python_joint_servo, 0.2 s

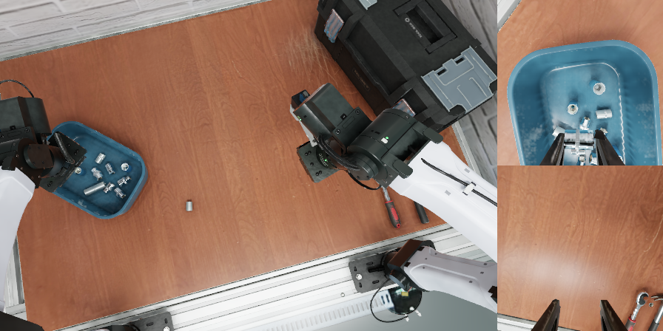R joints 30 83 72 -65 4 14, 265 -167 165, 23 6 -97, 26 -97 1, 40. L joints -1 104 78 -48 -13 -40, 395 338 96, 25 22 -94, 63 -78 -1, 25. Camera 153 -1 768, 20 -6 -98, -25 -97 0
right.servo_j([0.516, 1.450, 1.251, -1.134, 0.074, 0.240])
right.gripper.move(0.040)
left.servo_j([-0.017, 1.820, 1.356, -0.839, -0.221, -0.692])
left.gripper.move(0.025)

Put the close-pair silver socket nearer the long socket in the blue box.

right.gripper.move(0.041)
left.servo_j([0.047, 1.958, 1.322, -0.616, -0.287, -0.763])
left.gripper.move(0.014)
